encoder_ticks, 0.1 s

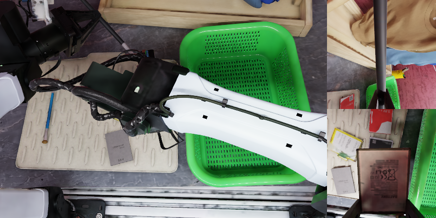R joints 67 117 109 -73 12 56, 198 75 138, 26 3 -97, 17 -99 1, 60. L joints 5 87 44 21 47 -54, 409 219 187, 69 -67 -25, -7 -41 91, 10. Camera 7 11 705, 34 9 -94, 3 -100 -8
2811,3383,3287,1212,2180,2688,60,2109,3032,2546,2282,2588,1438,10

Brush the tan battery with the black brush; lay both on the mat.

2891,3385,3290,1185,2198,2787,49,2106,3044,2640,2023,2475,1584,0
